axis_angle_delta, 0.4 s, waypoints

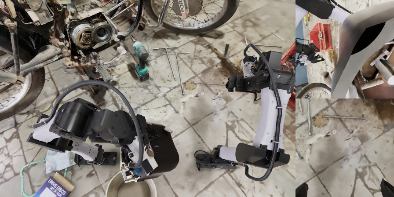R 274 -353 318, 49 0 -87, -1 -100 -1, 92. L -5 17 456, 12 -80 -58, -32 52 -79, 5. Camera -160 38 960, 49 2 -87, 3 -100 0

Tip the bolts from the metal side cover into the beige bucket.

right position: 0.0 0.0 0.0
left position: -3.3 -0.4 1.0; rotation: -0.64 -0.29 -0.71 9.8; gripper: 0.0
